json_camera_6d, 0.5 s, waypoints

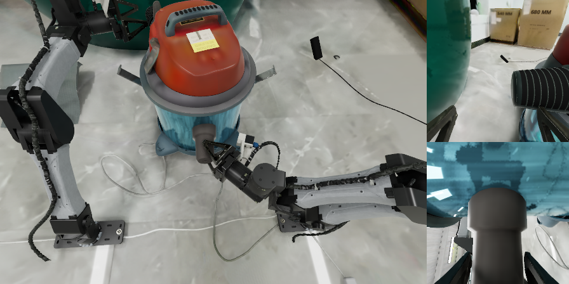R -18 20 572, -76 -58 30, -3 49 87, 61. L -226 -385 628, 89 -35 30, 45 78 -43, 93. Camera 727, 4 -48 -87
{"right": {"position": [-0.018, 0.020, 0.572], "rotation": [0.653, -0.651, 0.388, -0.030, 0.490, 0.871], "gripper": 0.061}, "left": {"position": [-0.226, -0.385, 0.628], "rotation": [0.084, -0.521, -0.849, 0.452, 0.779, -0.434], "gripper": 0.093}}

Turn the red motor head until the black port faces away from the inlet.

{"right": {"position": [-0.018, 0.021, 0.573], "rotation": [0.610, -0.682, 0.403, -0.028, 0.489, 0.872], "gripper": 0.045}, "left": {"position": [-0.182, -0.406, 0.642], "rotation": [0.074, -0.529, -0.846, 0.556, 0.726, -0.405], "gripper": 0.093}}
